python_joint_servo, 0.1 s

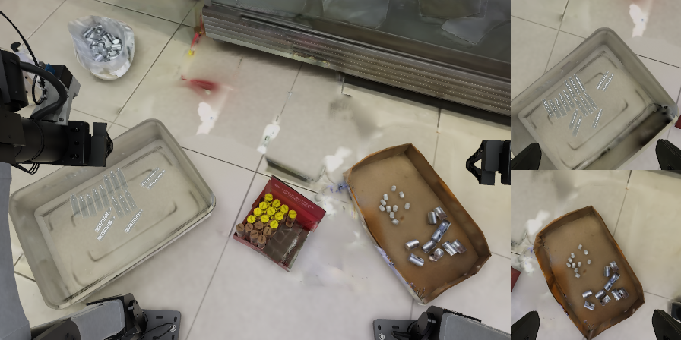R joints -14 77 97 -85 -6 -10, 267 -357 309, 44 -1 -90, -3 -100 -1, 92. L joints 14 77 98 -83 6 12, 276 358 314, 47 1 -88, 0 -100 -1, 92. Camera -2 52 800, 45 1 -90, 4 -100 1
right.servo_j([-0.240, 1.341, 1.698, -1.485, -0.097, -0.181])
right.gripper.move(0.092)
left.servo_j([0.241, 1.341, 1.707, -1.455, 0.108, 0.211])
left.gripper.move(0.092)

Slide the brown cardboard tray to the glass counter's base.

right.servo_j([-0.250, 1.337, 1.679, -1.471, -0.106, -0.199])
left.servo_j([0.226, 1.318, 1.675, -1.437, 0.105, 0.203])
